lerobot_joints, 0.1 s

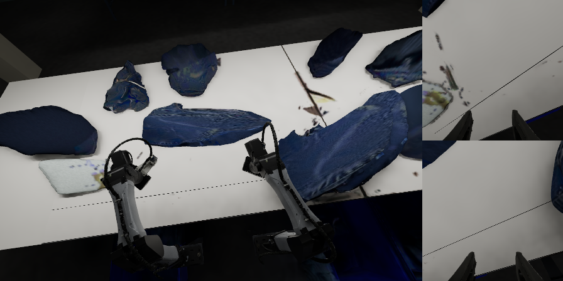R joints 12 94 87 -70 2 40, 334 -162 186, 23 2 -97, -46 -88 -13, 45. L joints 19 101 99 -73 0 63, 358 354 201, 23 9 -97, -67 -71 -22, 46. Camera 119 14 967, 45 -1 -89, -13 -99 -6
{"right_j1.pos": 12.5, "right_j2.pos": 93.5, "right_j3.pos": 86.6, "right_j4.pos": -70.0, "right_j5.pos": 1.6, "right_j6.pos": 40.4, "right_grip.pos": 48, "left_j1.pos": 19.1, "left_j2.pos": 101.3, "left_j3.pos": 98.8, "left_j4.pos": -73.4, "left_j5.pos": -0.3, "left_j6.pos": 62.7, "left_grip.pos": 50}

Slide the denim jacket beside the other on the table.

{"right_j1.pos": 7.3, "right_j2.pos": 91.9, "right_j3.pos": 85.7, "right_j4.pos": -70.7, "right_j5.pos": 0.4, "right_j6.pos": 31.4, "right_grip.pos": 49, "left_j1.pos": 19.1, "left_j2.pos": 101.3, "left_j3.pos": 98.8, "left_j4.pos": -73.4, "left_j5.pos": -0.3, "left_j6.pos": 62.7, "left_grip.pos": 51}
